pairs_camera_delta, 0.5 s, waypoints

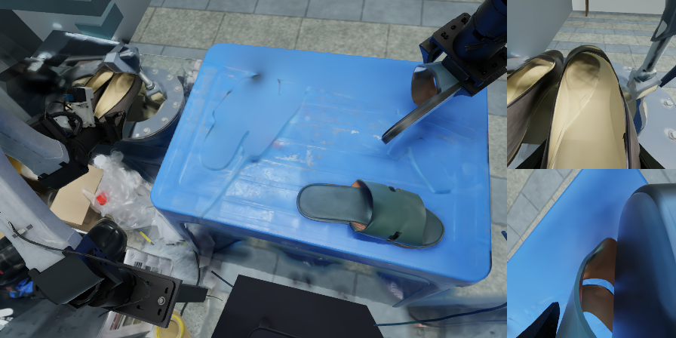R 334 -161 531, 13 22 97, 56 79 -25, 68. L -373 -146 797, 24 -68 70, 97 12 -22, 64. Camera 708, -13 -39 -91

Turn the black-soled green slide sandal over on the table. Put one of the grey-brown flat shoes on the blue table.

R: grip=-40 | L: position x=-16 y=+63 z=-42 rotation rx=-0.3 ry=-0.3 rz=+0.2 grip=-40
